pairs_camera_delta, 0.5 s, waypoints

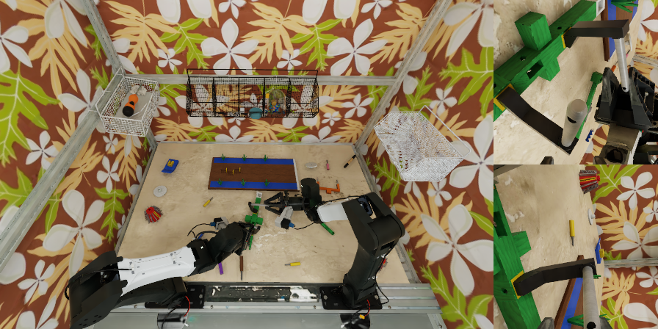R 85 167 876, -97 9 23, -21 -79 -58, 28. L 13 242 791, 56 -14 81, 24 -91 -33, 27. Camera 874, 1 -63 -78

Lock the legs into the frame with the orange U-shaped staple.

R: position x=+53 y=-4 z=-9 rotation rx=-9.2 ry=+4.9 rz=+5.3 grip=-1 | L: position x=-43 y=+14 z=-22 rotation rx=+3.2 ry=-2.4 rz=+13.3 grip=+1
